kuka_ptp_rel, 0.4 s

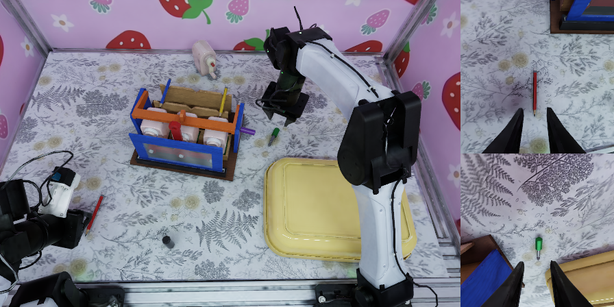R joints 19 135 122 -76 1 46, 437 -158 74, 2 0 -100, -46 -89 -1, 38. L joints 14 37 22 -47 12 23, 176 312 70, 49 -10 -87, -20 -98 1, 33. Camera 0 -3 696, 47 -3 -88, -2 -100 3

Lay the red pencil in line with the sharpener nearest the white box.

L: PTP_REL {A1 -1.85, A2 4.05, A3 -5.70, A4 9.93, A5 -0.74, A6 -1.10}
L: GRIP(33.9)
